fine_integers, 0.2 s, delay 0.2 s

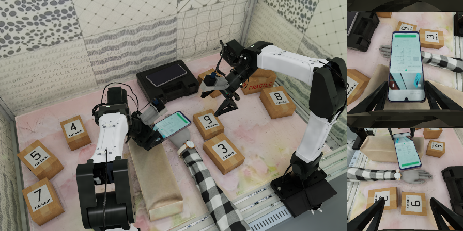R 320 -115 188, -1 71 -71, 100 -1 -1, 91. L 306 108 166, 10 -63 -77, -97 -22 5, 74. Camera -186 270 909, 56 -27 -78, -43 -90 0
31957,-11475,18801,-17674,-17485,-7167,9147,30559,10824,16617,20374,-16019,6753,7432

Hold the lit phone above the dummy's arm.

31957,-11474,18805,-17668,-17495,-7191,9200,31641,5636,17263,18104,-17732,6706,3376
